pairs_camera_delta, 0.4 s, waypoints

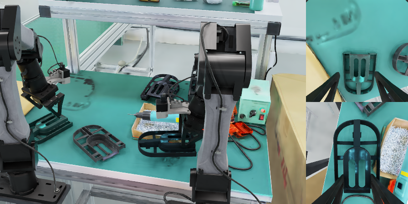R 85 99 1017, -37 80 46, -3 -51 86, 58. L -332 21 1159, 15 74 66, 80 30 -52, 84. Camera 664, 0 -87 -50

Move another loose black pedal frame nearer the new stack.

R: position x=-107 y=-103 z=+31 rotation rx=-1.3 ry=+19.8 rz=+11.2 grip=-13 | L: grip=+1
